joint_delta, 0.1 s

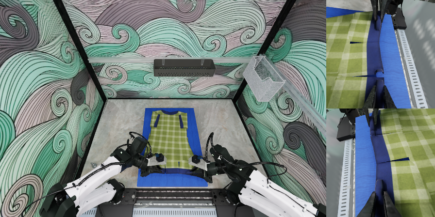R joints 42 40 25 -34 -35 -20, 89 -90 140, 2 79 -62, 97 -16 -17, 11. L joints -38 56 32 -36 45 38, 98 76 143, -15 -78 -61, -98 6 17, 11. Camera -135 57 899, 65 0 -76, 0 -100 0

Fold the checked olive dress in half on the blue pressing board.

R420595694357406377489 L524524647417545495489
